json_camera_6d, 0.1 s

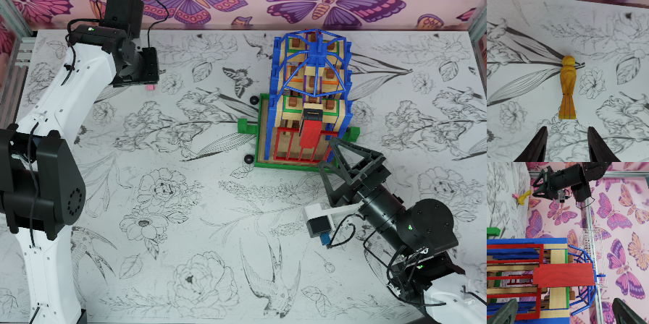R 144 -9 705, -64 -72 28, 3 -38 -93, 91. L -219 -187 905, -2 -3 100, 100 -9 2, 42. Camera 866, 0 -40 -92
{"right": {"position": [0.144, -0.009, 0.705], "rotation": [-0.770, 0.582, -0.261, 0.027, -0.379, -0.925], "gripper": 0.091}, "left": {"position": [-0.219, -0.187, 0.905], "rotation": [-0.086, -0.996, -0.029, 0.996, -0.087, 0.021], "gripper": 0.042}}

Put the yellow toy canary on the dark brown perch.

{"right": {"position": [0.144, -0.009, 0.705], "rotation": [-0.770, 0.582, -0.261, 0.027, -0.379, -0.925], "gripper": 0.092}, "left": {"position": [-0.219, -0.190, 0.924], "rotation": [-0.081, -0.996, -0.031, 0.997, -0.081, 0.017], "gripper": 0.042}}
